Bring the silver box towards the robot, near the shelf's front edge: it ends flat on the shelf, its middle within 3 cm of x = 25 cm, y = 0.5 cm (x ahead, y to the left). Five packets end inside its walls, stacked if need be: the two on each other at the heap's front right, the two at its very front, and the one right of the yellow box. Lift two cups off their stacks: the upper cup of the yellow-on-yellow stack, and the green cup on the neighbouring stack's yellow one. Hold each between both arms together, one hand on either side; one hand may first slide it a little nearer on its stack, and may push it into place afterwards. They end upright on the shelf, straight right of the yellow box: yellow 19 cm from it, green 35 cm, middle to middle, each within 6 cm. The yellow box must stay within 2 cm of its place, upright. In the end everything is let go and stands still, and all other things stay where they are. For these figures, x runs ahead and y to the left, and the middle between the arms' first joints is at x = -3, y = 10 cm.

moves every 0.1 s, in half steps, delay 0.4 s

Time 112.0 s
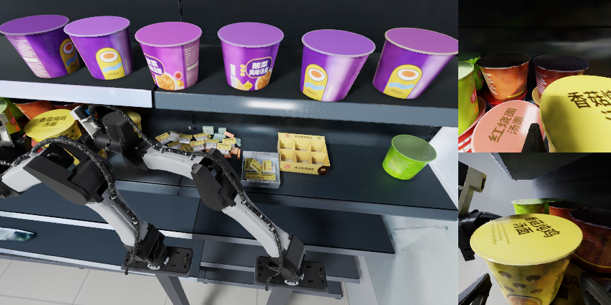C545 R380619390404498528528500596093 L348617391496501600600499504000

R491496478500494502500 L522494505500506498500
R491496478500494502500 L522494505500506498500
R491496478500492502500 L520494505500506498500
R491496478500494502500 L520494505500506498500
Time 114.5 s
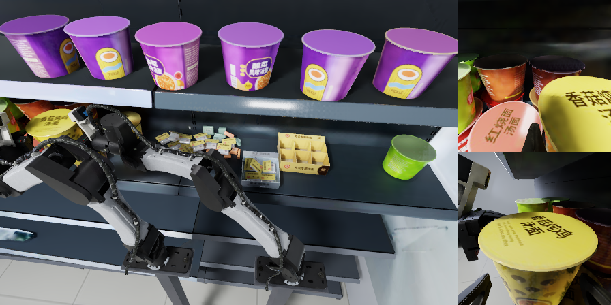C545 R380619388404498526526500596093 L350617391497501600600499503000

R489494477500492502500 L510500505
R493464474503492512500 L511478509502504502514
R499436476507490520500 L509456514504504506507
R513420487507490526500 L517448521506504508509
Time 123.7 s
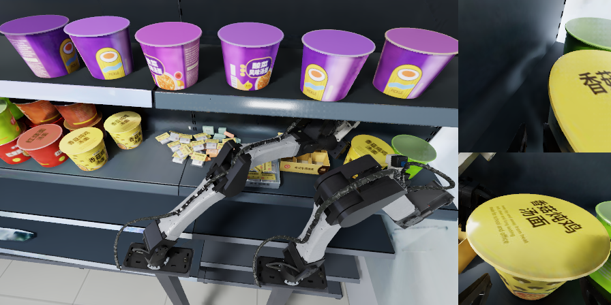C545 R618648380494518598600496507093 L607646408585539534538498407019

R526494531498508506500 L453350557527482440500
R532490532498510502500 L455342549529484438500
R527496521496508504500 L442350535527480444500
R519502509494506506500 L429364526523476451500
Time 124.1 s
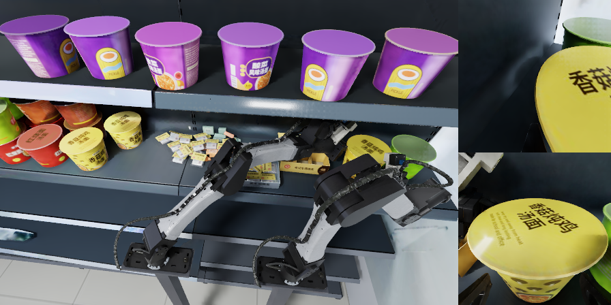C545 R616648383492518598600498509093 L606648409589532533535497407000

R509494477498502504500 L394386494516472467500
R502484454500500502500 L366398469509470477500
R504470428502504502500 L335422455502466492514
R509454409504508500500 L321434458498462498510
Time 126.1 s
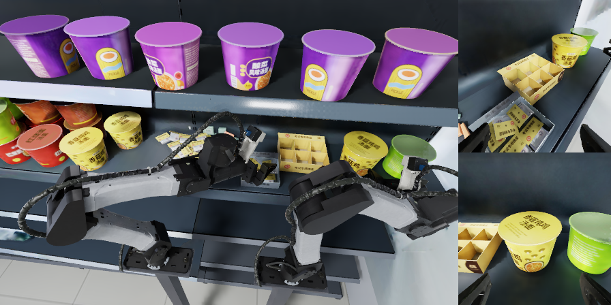C545 R616634367505514599600500495093 L527627374576529558561498421093

R517502489496510502500 L474502533502480502500
R517504489494510502500 L474502533502480502500
R515504489494510504500 L474500533502480502500
R515504489494510504500 L474500535502480502500
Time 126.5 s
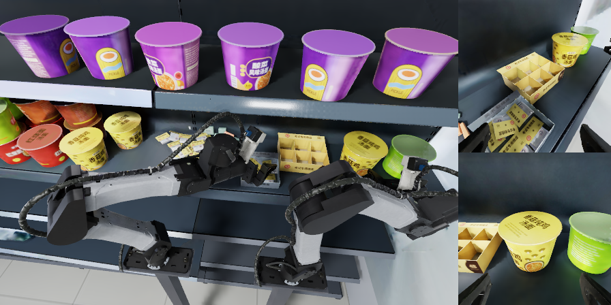C545 R616634367505514599600500495093 L527628374576529558561498421093

R517502489496512502500 L472500536502480502500
R517502489496512502500 L474500535502480502500
R517502489496510500500 L474500533502480502500
R517504489494510502500 L474500533502480502500
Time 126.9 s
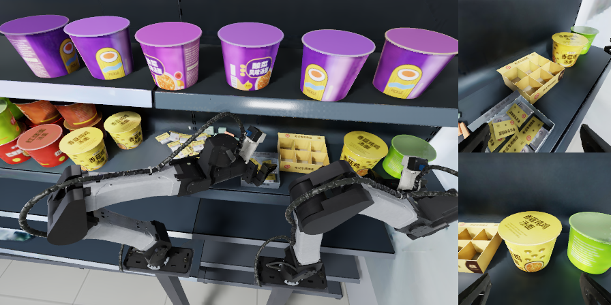C545 R616634367505514599600500495093 L527628374576530558561498421093

R515504489494510502500 L474500533502480502500
R515504489494510502500 L472500536502480502500
R517504489496510502500 L472500536502480502500
R517502489496510502500 L474500531502482502500
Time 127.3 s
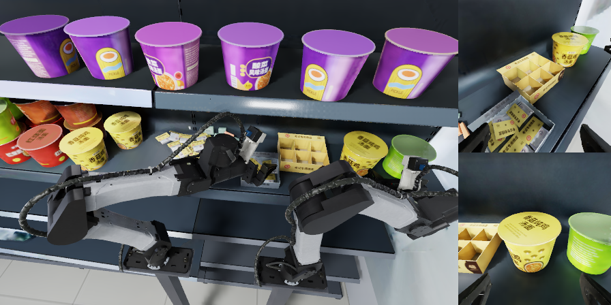C545 R616634367505514599600500495093 L527628374576530558561498421093

R517502489496510502500 L476500529502482502500
R517502489496510502500 L478500529502484502500
R517502489496510502500 L478500529502484502500
R517502489496510502500 L478500529502484502500
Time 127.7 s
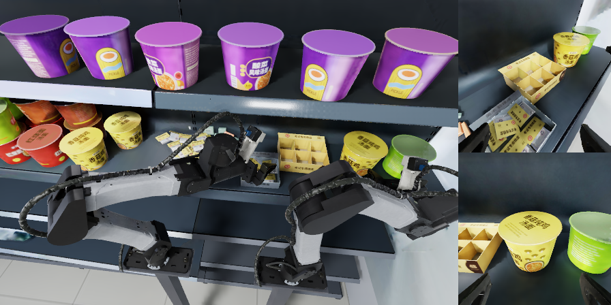C545 R616634367505514599600500495093 L527628374576530558561498421093

R517502489496510502500 L477500527502484502500
R517502489496510502500 L477500527502484502500
R516502491496510502500 L481500523502486502500
R514502493496508500500 L483500519502488502500
R510500495496506500500 L483500519502488502500
R506498498 L485500519502488502500
R506498498 L485500517502488502500
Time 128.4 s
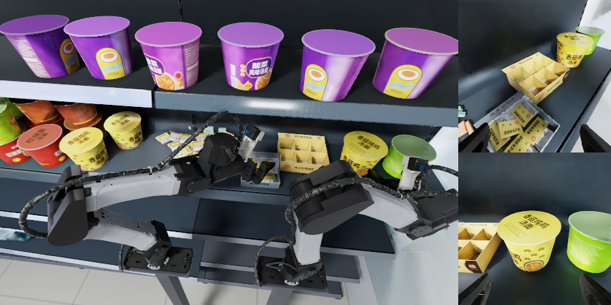C545 R616635367506515599600501494093 L526628375574530560563499422093

R504496498 L485500517502490500500
R504496498 L485500517502490500500
R504496498 L487500517502490500500
R504494498 L487500517502490500500
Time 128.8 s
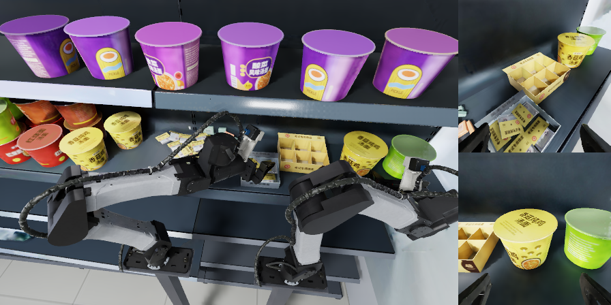C545 R617635366508516598600501491093 L525628376574530561564499423093

R504496498 L485500517502490500500
R504496498 L487500517502490500500
R504496498 L487500517502490500500
R504496498 L487500517502490500500
R504496498 L487500517502490500500
R502496498 L487500517502490500500
L487502513502492500500
L490500509500494500500
L494502504
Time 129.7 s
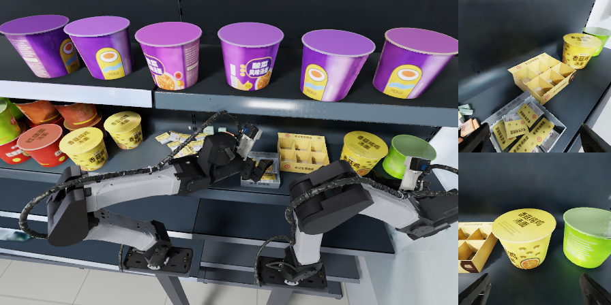C545 R618635366509517598600502491093 L524628378572529563566500425093

done
